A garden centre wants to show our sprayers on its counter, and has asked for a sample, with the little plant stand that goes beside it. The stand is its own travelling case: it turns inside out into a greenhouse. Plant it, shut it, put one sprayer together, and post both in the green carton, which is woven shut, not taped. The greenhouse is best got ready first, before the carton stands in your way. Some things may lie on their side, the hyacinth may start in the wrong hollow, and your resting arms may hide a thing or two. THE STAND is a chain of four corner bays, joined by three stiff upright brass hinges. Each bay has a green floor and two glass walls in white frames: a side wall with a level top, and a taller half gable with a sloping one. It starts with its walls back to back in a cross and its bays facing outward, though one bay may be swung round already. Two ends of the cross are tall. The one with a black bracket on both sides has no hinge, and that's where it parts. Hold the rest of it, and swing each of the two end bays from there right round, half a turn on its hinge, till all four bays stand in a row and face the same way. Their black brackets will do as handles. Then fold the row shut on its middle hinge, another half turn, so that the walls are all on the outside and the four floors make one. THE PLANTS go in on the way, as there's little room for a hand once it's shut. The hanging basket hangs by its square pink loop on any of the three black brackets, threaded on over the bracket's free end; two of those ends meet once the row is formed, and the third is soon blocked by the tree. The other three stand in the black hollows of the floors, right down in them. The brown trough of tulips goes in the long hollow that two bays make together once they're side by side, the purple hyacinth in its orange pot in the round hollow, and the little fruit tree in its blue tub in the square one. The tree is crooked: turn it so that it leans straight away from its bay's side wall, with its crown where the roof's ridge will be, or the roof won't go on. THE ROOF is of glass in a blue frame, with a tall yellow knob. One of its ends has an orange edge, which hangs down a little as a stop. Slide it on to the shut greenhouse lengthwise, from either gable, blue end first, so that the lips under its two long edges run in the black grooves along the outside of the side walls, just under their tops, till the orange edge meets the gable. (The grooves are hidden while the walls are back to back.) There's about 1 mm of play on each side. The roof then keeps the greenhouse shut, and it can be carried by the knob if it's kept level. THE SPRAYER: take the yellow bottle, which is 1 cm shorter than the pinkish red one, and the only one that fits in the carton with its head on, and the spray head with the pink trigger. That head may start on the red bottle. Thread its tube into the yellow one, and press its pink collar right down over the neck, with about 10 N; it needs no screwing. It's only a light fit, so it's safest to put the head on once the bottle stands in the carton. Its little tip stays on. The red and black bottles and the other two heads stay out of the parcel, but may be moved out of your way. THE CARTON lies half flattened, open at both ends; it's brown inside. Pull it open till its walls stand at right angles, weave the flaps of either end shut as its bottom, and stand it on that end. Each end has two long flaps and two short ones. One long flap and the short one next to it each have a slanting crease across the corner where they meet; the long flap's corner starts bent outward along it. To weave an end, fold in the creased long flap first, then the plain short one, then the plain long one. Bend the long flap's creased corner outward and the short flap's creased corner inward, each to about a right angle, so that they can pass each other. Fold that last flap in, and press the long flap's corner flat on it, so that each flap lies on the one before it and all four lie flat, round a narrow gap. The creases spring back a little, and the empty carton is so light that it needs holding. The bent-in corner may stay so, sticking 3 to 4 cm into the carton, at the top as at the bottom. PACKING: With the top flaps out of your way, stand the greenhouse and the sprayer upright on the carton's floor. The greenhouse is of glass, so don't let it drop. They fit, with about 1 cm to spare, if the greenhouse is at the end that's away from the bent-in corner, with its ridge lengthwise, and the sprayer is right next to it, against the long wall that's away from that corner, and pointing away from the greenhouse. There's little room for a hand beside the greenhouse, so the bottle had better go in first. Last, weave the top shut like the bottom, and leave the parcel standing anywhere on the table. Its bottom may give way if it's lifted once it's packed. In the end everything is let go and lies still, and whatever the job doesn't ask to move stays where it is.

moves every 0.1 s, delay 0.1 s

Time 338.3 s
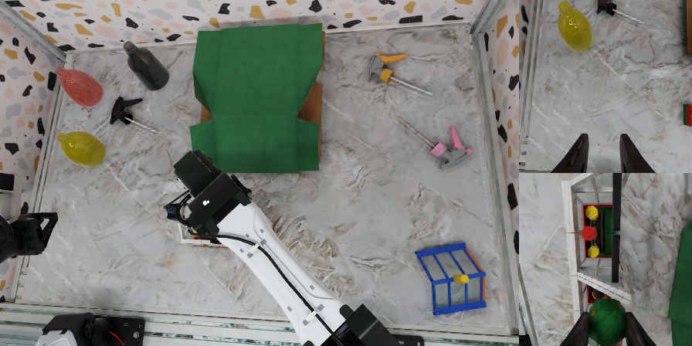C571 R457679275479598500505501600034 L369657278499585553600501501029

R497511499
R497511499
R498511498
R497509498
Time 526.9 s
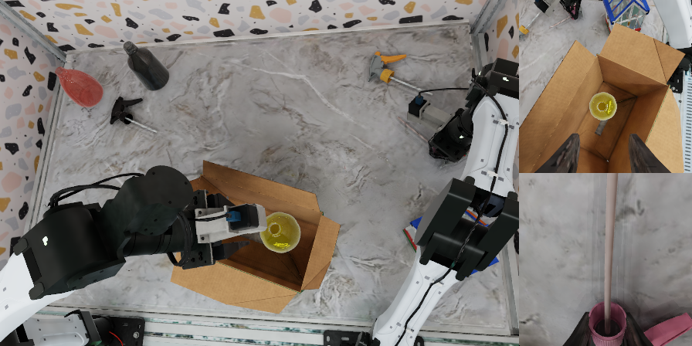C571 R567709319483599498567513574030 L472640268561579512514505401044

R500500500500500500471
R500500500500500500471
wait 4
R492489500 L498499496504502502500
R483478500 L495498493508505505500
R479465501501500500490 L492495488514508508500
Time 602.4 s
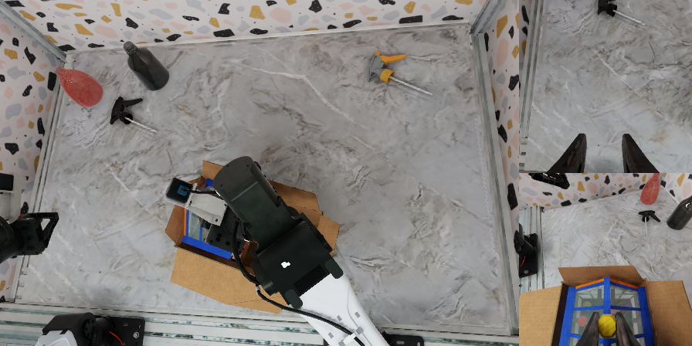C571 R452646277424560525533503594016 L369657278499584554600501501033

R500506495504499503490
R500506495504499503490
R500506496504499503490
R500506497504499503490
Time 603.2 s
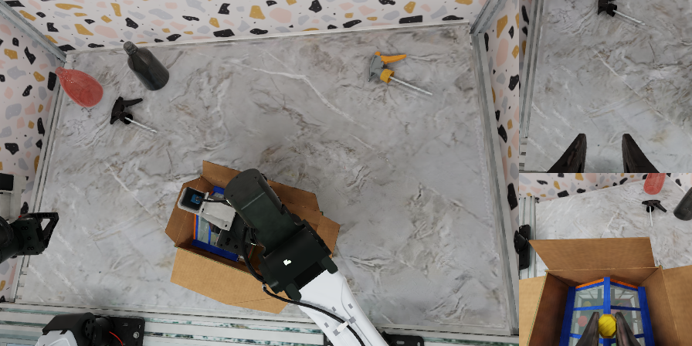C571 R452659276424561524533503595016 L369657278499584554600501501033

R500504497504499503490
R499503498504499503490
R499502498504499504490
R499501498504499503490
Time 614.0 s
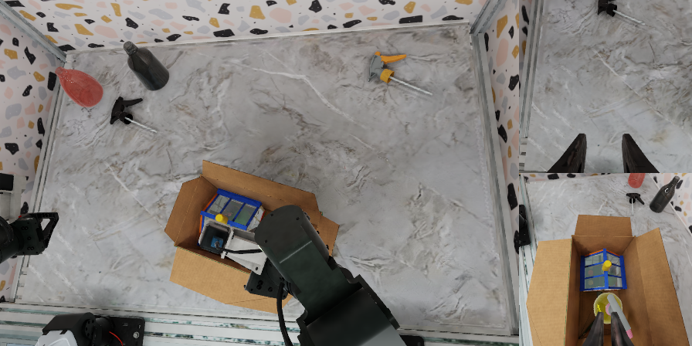C571 R475638262439570538538484591008 L369657278499584554600501501032

R546506473505504480500
R547508473505505481500
R546510474505505481492
R543510477505505482492
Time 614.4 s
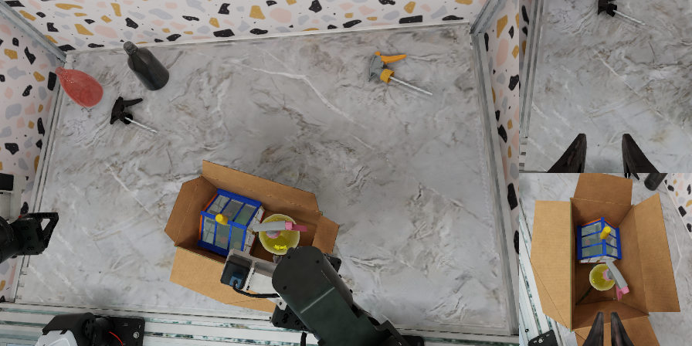C571 R487638253453577544538473589000 L369657278499584554600501501032

R538510482504504484500
R532509486503504486500
R526507490502504489500
R521507491502503492500
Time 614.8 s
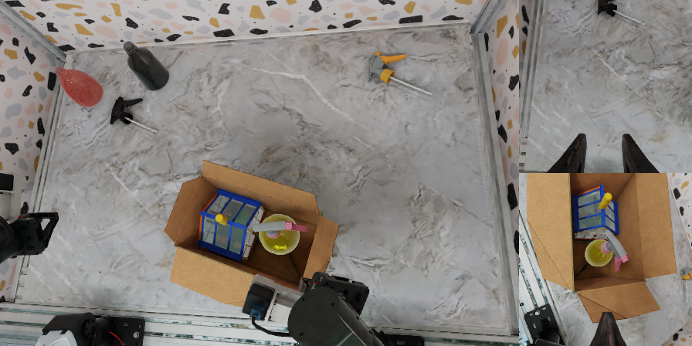C571 R496640247464581547535465587000 L369657278499584554600501501032

R518506493502504494500
R515507494502503495500
R513509494501503495500
R512510495501503495500
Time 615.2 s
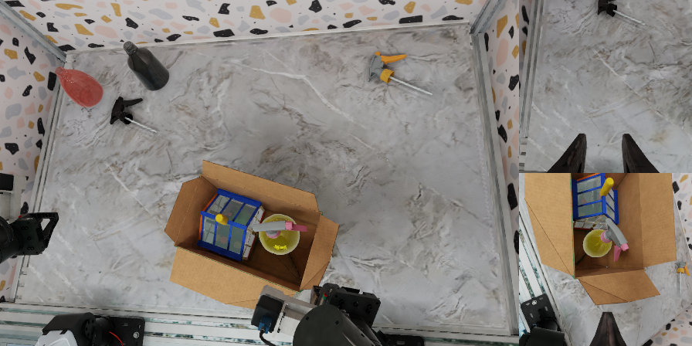C571 R500641245468581549535462586000 L369657278499584554600501501032

R512511495500503495500
R512511496500504496500
R510509497500504497500
R508507498500503497500
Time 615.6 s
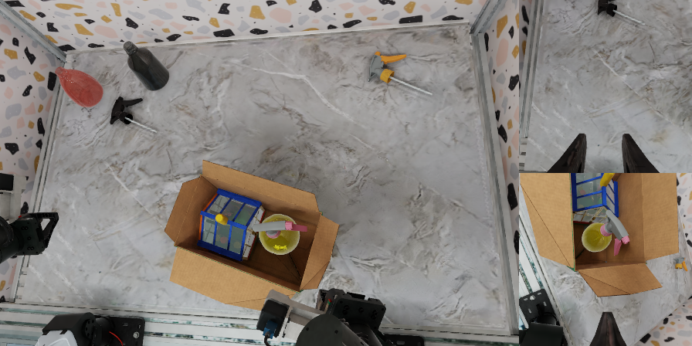C571 R502642244470581550534460585000 L369657278499584554600501501032

R506506499500502498500
R505506499
R504506499
R504505499
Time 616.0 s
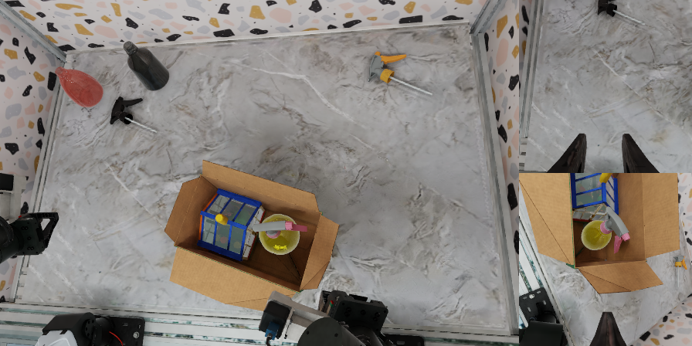C571 R502643244471581551535460585000 L369657278499584554600501501032

R504505499
R504505499
R504505499
R504505499
R504505499
R503505499
R502503500
R501502500
R501502500
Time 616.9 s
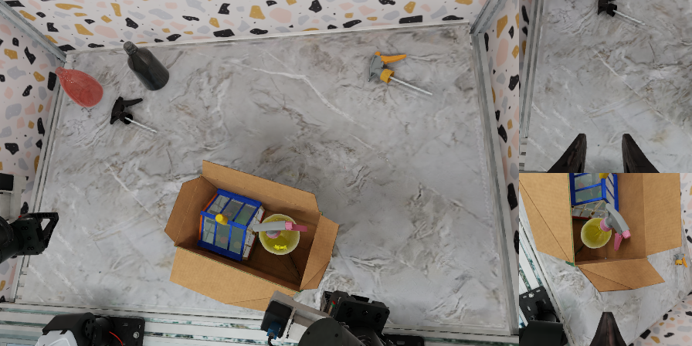C571 R503643244472582551535459584000 L369657278499584554600501501032

R501502500
R501502500
R501502500
hold
R501502500
hold
R500502499
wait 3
R502511500
R503522500
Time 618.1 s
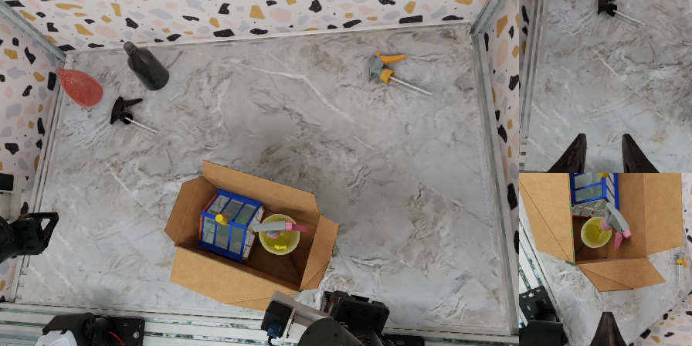C571 R503645243473582550535460585000 L369657278499584554600501501032

R502528500
R499526502
R496514504
R494503505502500503500
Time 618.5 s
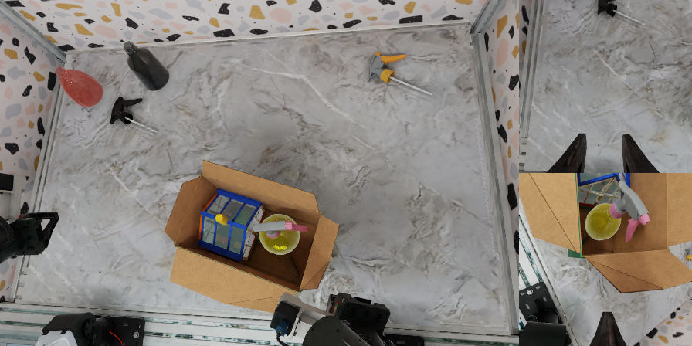C571 R506655242476584549535460585000 L369657278499584554600501501032

R493495505502499503500
R494495504502499502500
R489493506
R484491508
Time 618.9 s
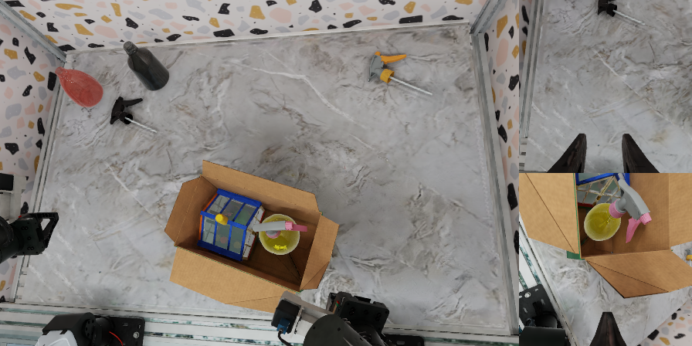C571 R505655243475583550535460585000 L369657278499584554600501501032

R480487510
R478483511502501503500
R481483510502498504500
R485485508502495504500
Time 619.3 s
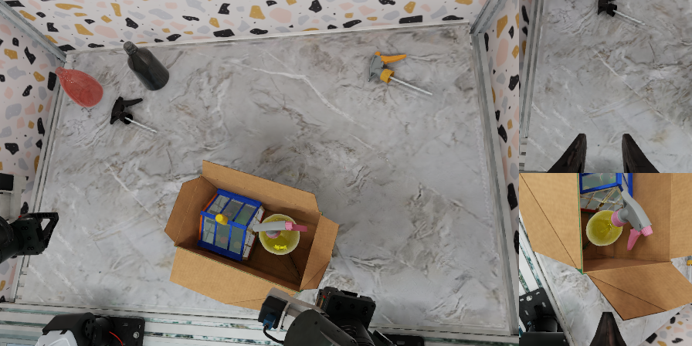C571 R500653244474584548532461586000 L369657278499584554600501501032

R487487507502488504500
R485487506502481503500
R482488506502478503500
R480488504502476503500
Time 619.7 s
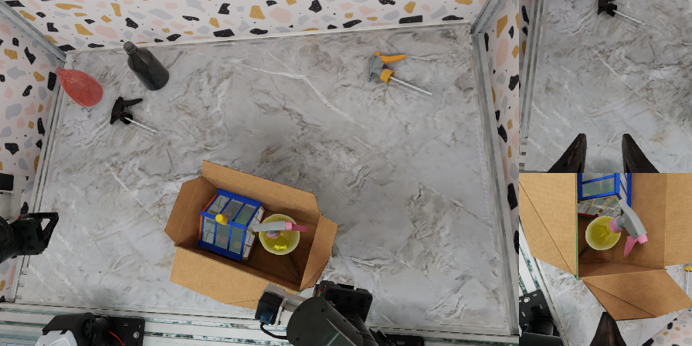C571 R499652246471584546526461588000 L369657278499584554600501501032

R477490506503481503500
R474491509503485503500
R475494514503490504500
R477496518503493504500
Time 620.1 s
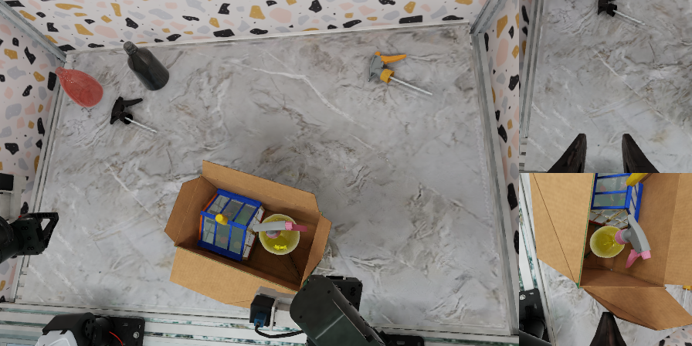C571 R495652248466584541515461591000 L369657278499584554600501501032

R482499519503495504500
R487503520503497504500
R491503516502497503500
R493502512502498502500
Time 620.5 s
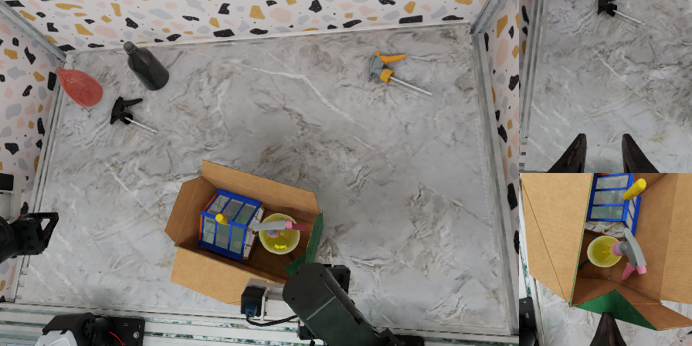C571 R493653251463583542514461591000 L369657278499584554600501501032

R486495498503497503500
R479490487505498504500
R477498477506499506500
R483508474506503507500
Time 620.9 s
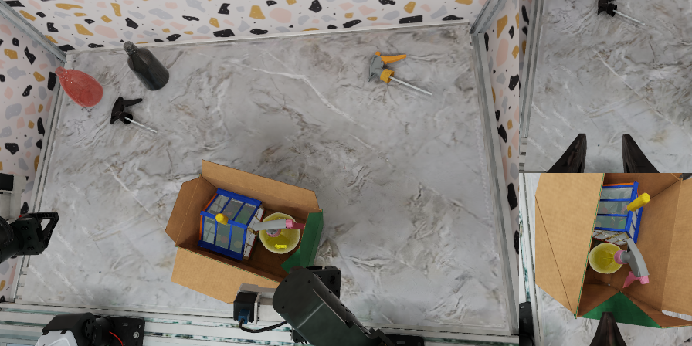C571 R486652247458581541507458590000 L369657278499584554600501501032

R491514481504508506500
R491515483505510507500
R488516484506511509500
R488515486506510509500
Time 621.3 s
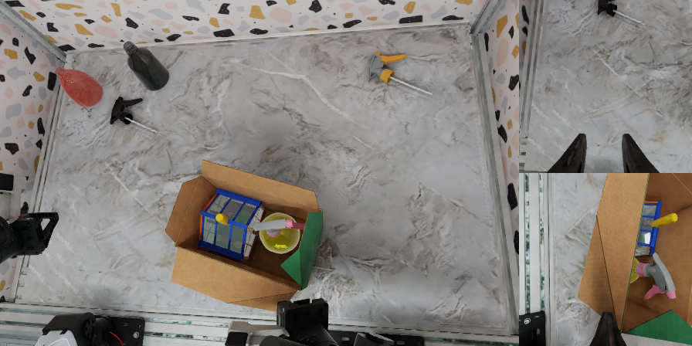C571 R483660236454578542504455589000 L369657278499584554600501501032

R490513495505512510500
R490511503505513511500
R490512513504511509500
R490511519503508508500
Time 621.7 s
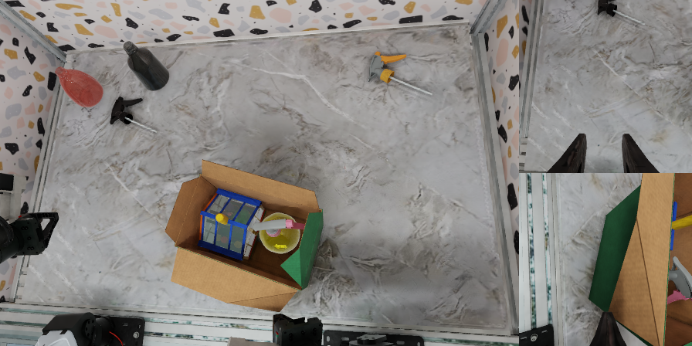C571 R481668233454575548510451587000 L369657278499584554600501501032

R489505526502505507500
R488500528502501506500
R487495518502498505500
R487492508503495504500
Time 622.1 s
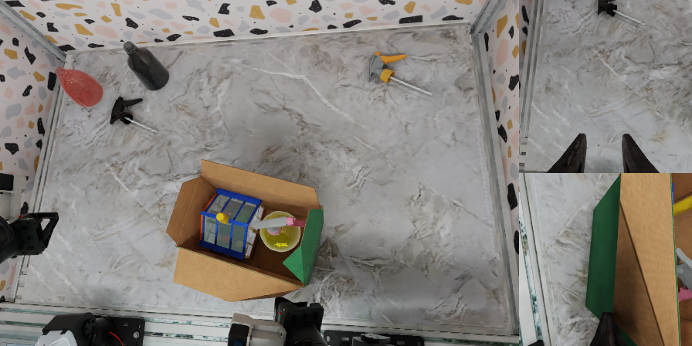C571 R481671241457574552520452585000 L369657278499584554600501501032

R491489494503494504500
R496489488502496503500
R500488485502497503500
R504489490
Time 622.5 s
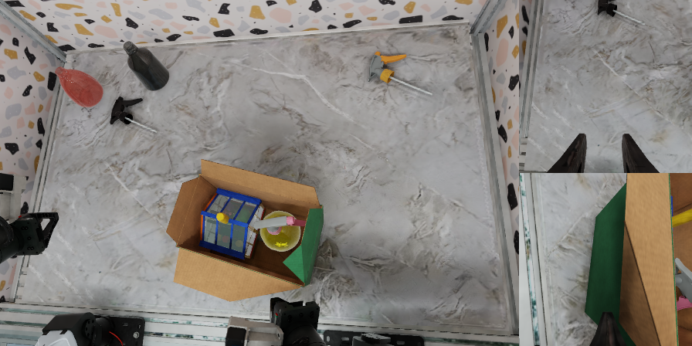C571 R479671238452573549514451586000 L369657278499584554600501501032

R506487494501504502500
R506487497501505503500
R505487497501504502500
R505489497501504502500
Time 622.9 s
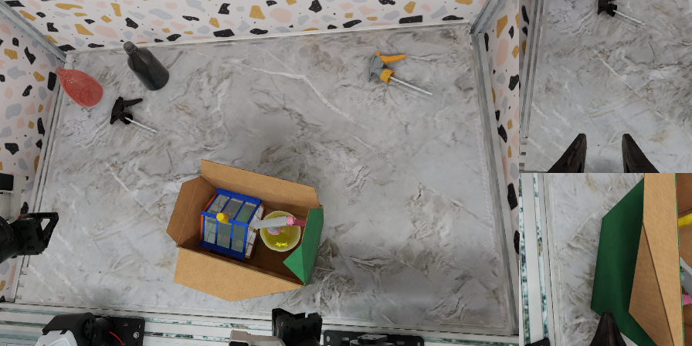C571 R480669235451572549514451586000 L369657278499584554600501501032

R505489496501504502500
R504489497501504502500
R503491500501504502500
R502492503501504501500
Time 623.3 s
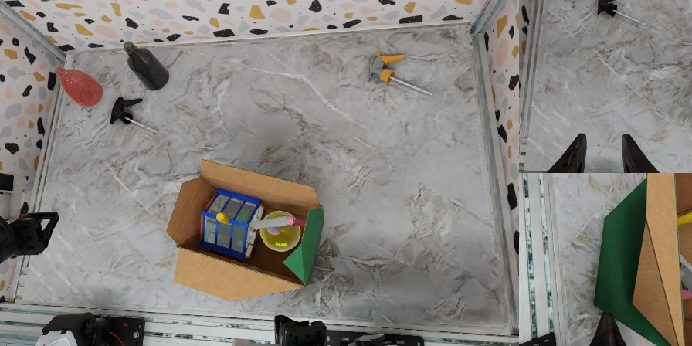C571 R481668232451572549515451586000 L369657278499584554600501501032

R501492504501503501500
R499492503
R498492503
R498492502
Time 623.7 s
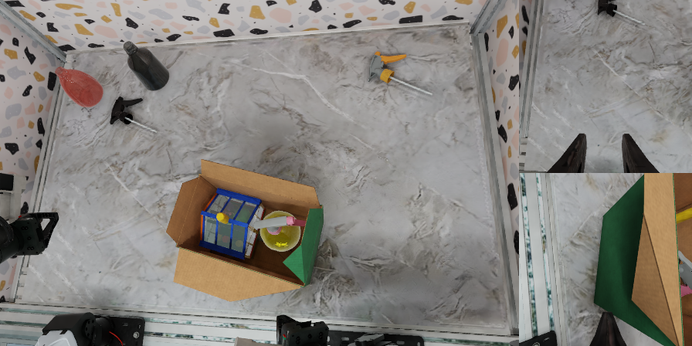C571 R482668232452572550516451586000 L369657278499584554600501501032

R498492502
R498492502
R498492503
R498492503
R498493502
R498494502
R498494502
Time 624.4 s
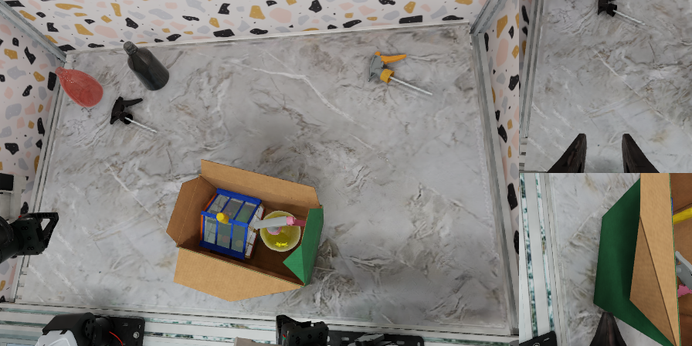C571 R482668233452572550516451586000 L369657278499584554600501501032

R499495502
R499495502
R499495502
R499495502
R499495502
R499495502
R499495502
R499495501
R499495501
R499495502
R499495502
R499495502
R498495502
R498495502
R498495501
R498495501
R498495501
R500485505500502500500
R501476509500504500500
R503471516498507498500
R505476521496508496500
R507481524494507493500
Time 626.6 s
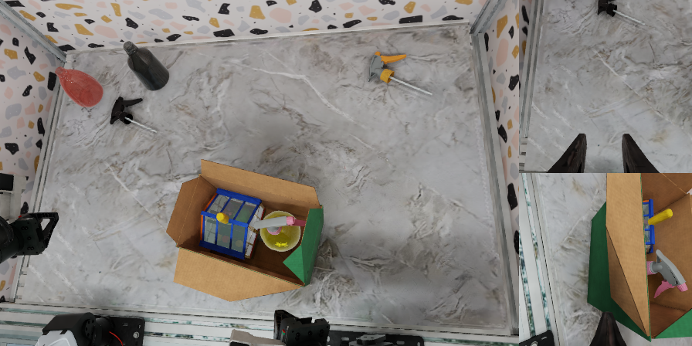C571 R483659238456572554526452584000 L369657278499584554600501501032

R507484522493505492500
R505483520493503493500
R504483518492503494500
R504484516493502495500
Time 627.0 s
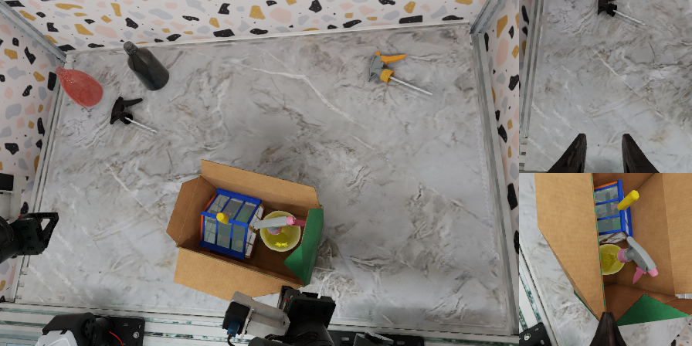C571 R486654246467577555534455583000 L369657278499584554600501501032

R503485515493502495500
R501491507495499496500
R500496501496497497500
R500500497497496498500
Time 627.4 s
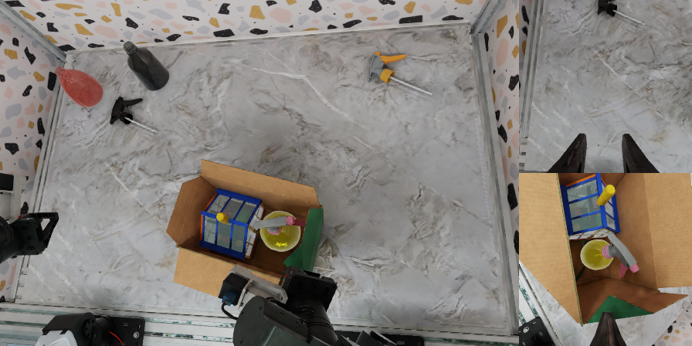C571 R488650251474581552538459583000 L369657278499584554600501501032

R500499497498497500500
R499498498
R498497499
R499497499
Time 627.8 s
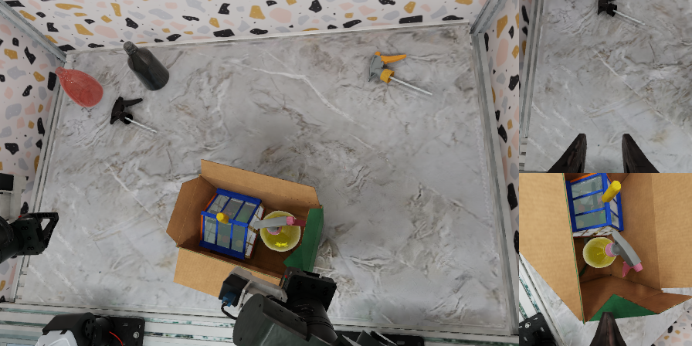C571 R488650251474582551537459584000 L369657278499584554600501501032

R499497499
R499497500
R499497500
R499497500
R498497499
R498497499
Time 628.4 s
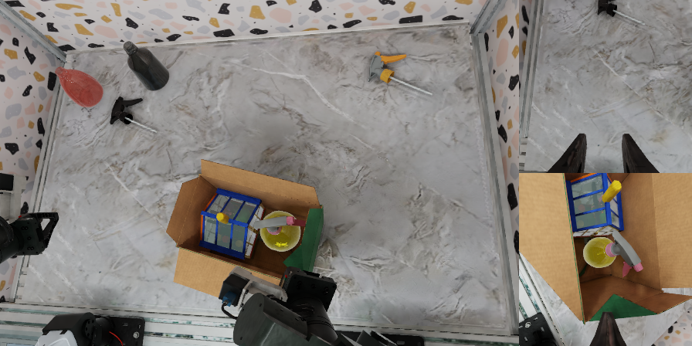C571 R488650251474582551536460584000 L369657278499584554600501501032

R498496499
R499496500
R499496500
R499497500
R499497499
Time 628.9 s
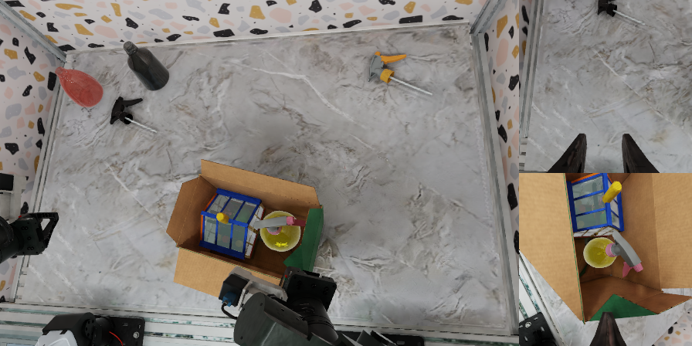C571 R488650251474582551536460584000 L369657278499584554600501501032

R499497499
R499498500
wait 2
R499498500
R499498500
R499498500
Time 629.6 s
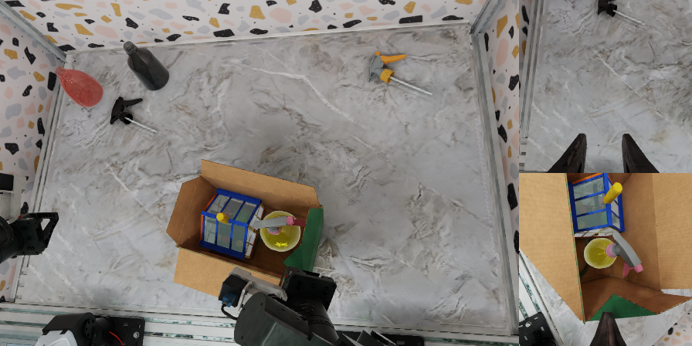C571 R488650251473582550536460584000 L369657278499584554600501501032

R498502503
R497506506
R496509508501501500500
R494512509501502500500
R494512508500507500500
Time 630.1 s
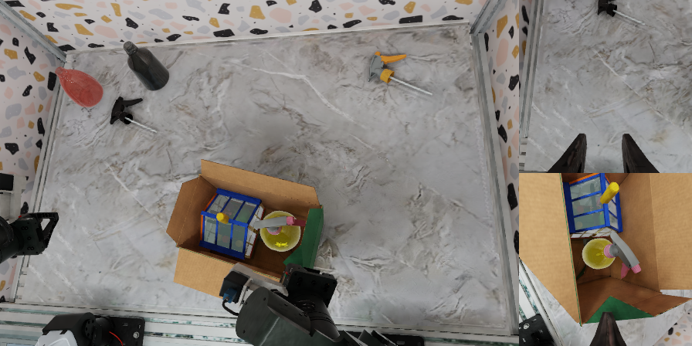C571 R488650252473582551537460584000 L369657278499584554600501501032

R494510508500513500500
R495509508500518500500
R497509508501522500500
R501509510501519501500
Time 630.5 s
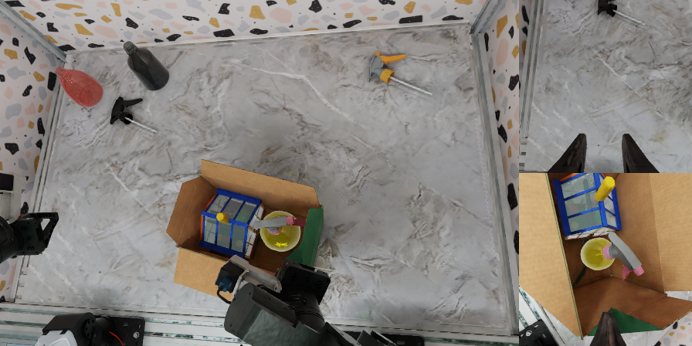C571 R486653254480583552546461580000 L369657278499584554600501501032

R504508511502516501500
R507509512502511500500
R509511512502507500500
R508510511502505499500
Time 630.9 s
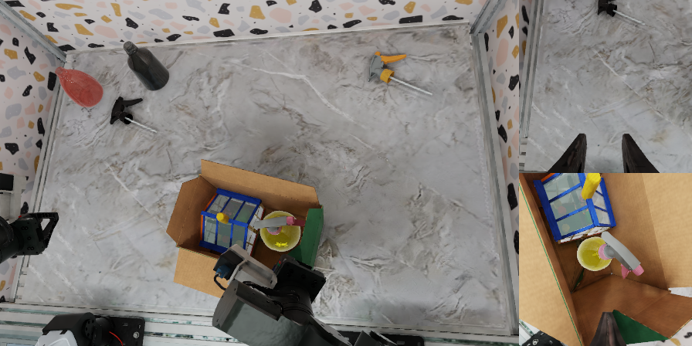C571 R486655256485583554553461575000 L369657278499584554600501501032

R505507507502503499500
R502503503
R502504502
R498495495
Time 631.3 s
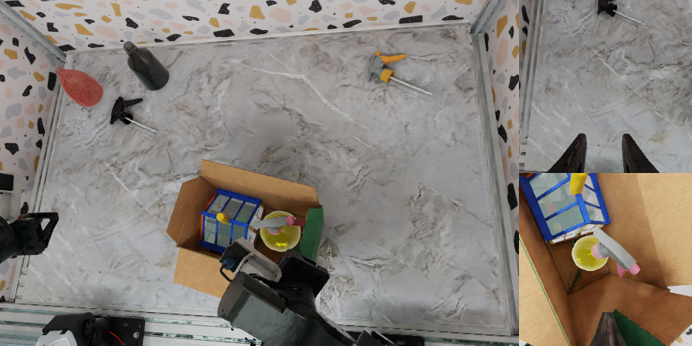C571 R487656257486583555556461573000 L369657278499584554600501501032

R494487488
R492480484
R494478484501502499500
R502487490500504499500
